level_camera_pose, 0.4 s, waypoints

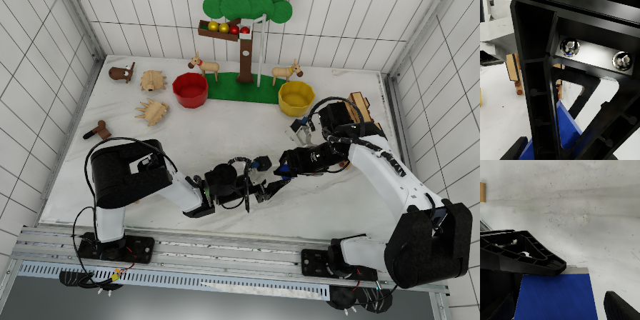R 131 700 350, -61 79 6, 76 57 31, 75. L 119 707 347, 93 7 37, 37 1 -93, 52. Camera 847, 1 88 48, 100 -1 0
R533675337439579506576557531075 L530677337593507537537501407052

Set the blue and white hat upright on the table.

R533675338438578506576557531033 L530677337593507537537501407011
